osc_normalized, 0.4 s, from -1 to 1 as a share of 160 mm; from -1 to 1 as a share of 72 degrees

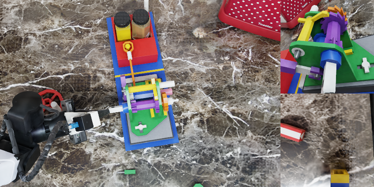R 356 -499 37, 31 -3 -95, -13 -99 -1, 34. L 237 92 109, 35 -89 -29, -89 -22 -41, 0. Camera 1 -2 853, 36 1 -93, 0 -100 -1

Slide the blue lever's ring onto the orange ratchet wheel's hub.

[0.003, 0.000, 0.000, 0.000, -0.002, 0.000, 1.00, 0.000, 0.000, 0.000, 0.000, 0.000, 0.000, 1.00]
